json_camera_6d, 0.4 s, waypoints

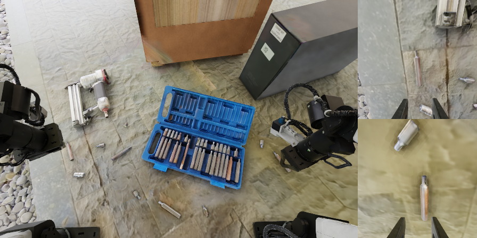R 340 134 531, -3 52 85, 91 -34 24, 31. L -360 82 500, -10 31 95, 91 -36 22, 29. Camera 566, 1 -49 -87
{"right": {"position": [0.340, 0.134, 0.531], "rotation": [-0.409, -0.784, 0.467, 0.912, -0.336, 0.235], "gripper": 0.031}, "left": {"position": [-0.360, 0.082, 0.500], "rotation": [-0.403, -0.882, 0.245, 0.909, -0.356, 0.215], "gripper": 0.029}}

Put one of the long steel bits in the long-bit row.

{"right": {"position": [0.345, 0.140, 0.557], "rotation": [-0.444, -0.778, 0.445, 0.896, -0.383, 0.225], "gripper": 0.032}, "left": {"position": [-0.360, 0.082, 0.500], "rotation": [-0.401, -0.883, 0.245, 0.910, -0.354, 0.215], "gripper": 0.028}}
